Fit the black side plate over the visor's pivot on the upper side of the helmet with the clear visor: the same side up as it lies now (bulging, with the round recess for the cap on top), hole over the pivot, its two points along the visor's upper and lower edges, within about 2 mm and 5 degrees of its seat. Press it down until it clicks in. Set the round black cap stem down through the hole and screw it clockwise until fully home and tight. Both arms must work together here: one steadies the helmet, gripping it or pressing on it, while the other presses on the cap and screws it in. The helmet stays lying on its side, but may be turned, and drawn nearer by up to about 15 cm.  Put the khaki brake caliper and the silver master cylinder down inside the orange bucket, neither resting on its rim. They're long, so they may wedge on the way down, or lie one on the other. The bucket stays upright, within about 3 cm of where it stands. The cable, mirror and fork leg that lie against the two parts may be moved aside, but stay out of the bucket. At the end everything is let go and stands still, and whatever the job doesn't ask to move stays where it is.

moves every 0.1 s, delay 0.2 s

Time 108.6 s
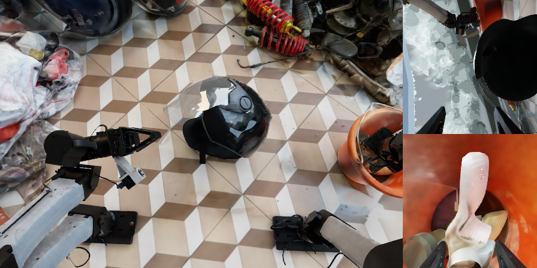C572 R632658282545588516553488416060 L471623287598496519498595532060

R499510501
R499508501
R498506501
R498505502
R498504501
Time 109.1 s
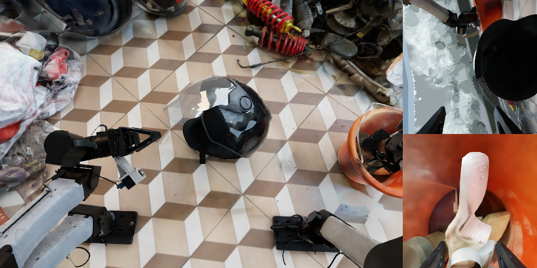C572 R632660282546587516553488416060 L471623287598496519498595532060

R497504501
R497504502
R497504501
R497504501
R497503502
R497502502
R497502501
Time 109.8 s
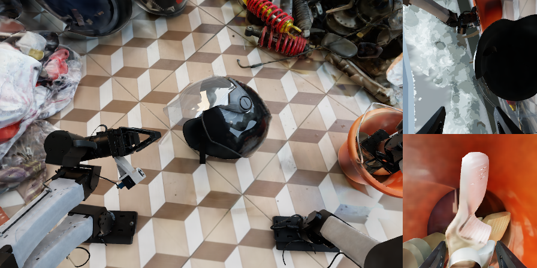C572 R633660282546587516553488416060 L471623287598496519498595532060

R498501500
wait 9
R498501500500500500515
R498500500500500500515
R499500500500500500514
R496502503
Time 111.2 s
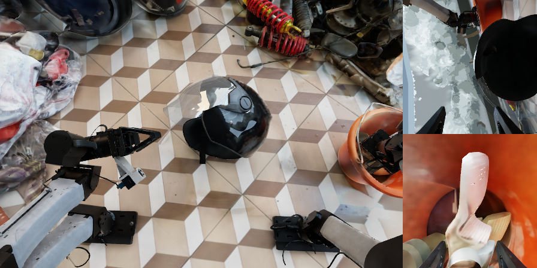C572 R633660282547587515552486416072 L471623287598496519498595532060

R496502503
R497502502
R494494501
R491487500
R489480499
R488474498
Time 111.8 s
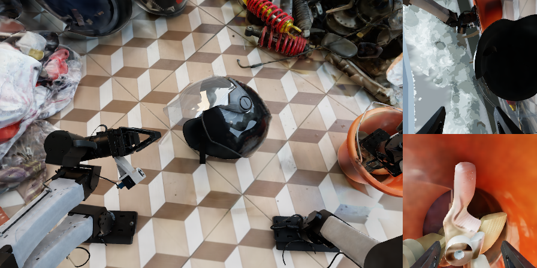C572 R632659281546587515553487416073 L471623287598496519498595532060

R491464499
R495455498
R500444494499503498500
R500434493500503498500
R502426492500504497500
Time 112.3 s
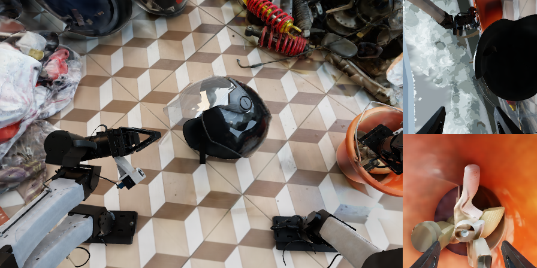C572 R627650283542589517557489418073 L471623287598496519498595532060

R502434482496506497500
R502461478492506498500
R503484478491506499500
R505501478490506499500
R507501481491506498500
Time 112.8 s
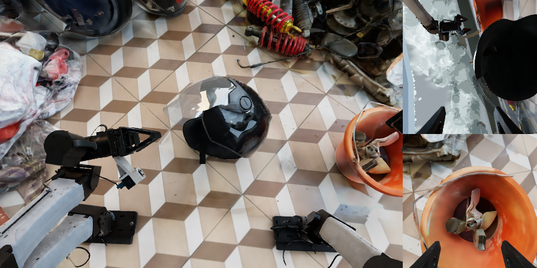C572 R626627285542587525558495418073 L471623287598496519498595532060

R510498484493506497500
R511497486494506496500
R511495489495505495500
R510494491497504495500
R509495493498503496500
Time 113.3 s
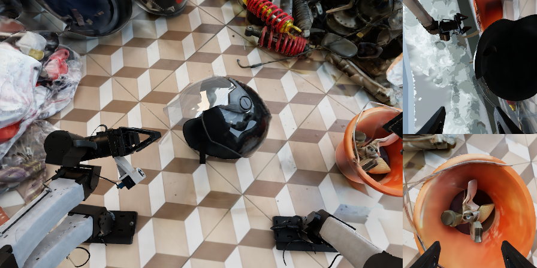C572 R625628283541589520557492418073 L471623287598496519498595532060

R506497496499502497500
R503498498
hold
hold
hold
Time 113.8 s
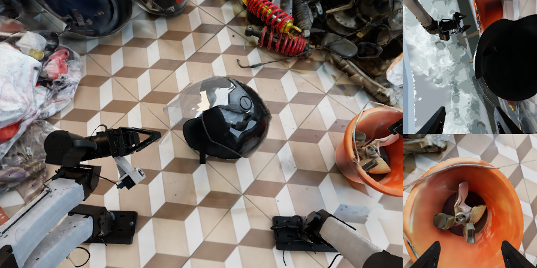C572 R627627281545588516554488416073 L471623287598496519498595532060

hold
hold
hold
hold
hold
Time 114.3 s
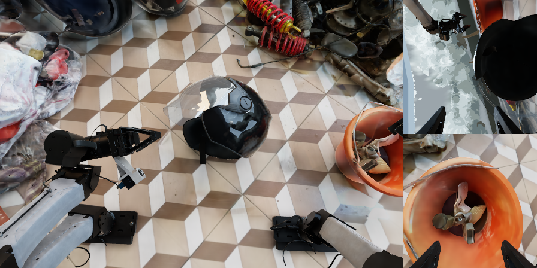C572 R627627281545588516554488416073 L471623287598496519498595532060

hold
hold
hold
hold
hold
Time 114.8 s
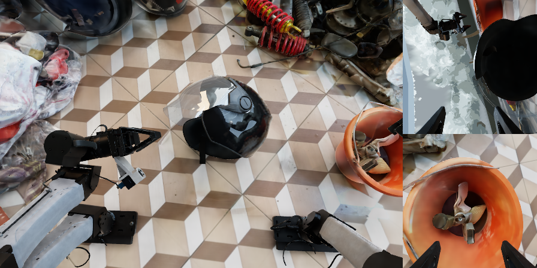C572 R627627281545588516554488416073 L471623287598496519498595532060

hold
hold
hold
hold
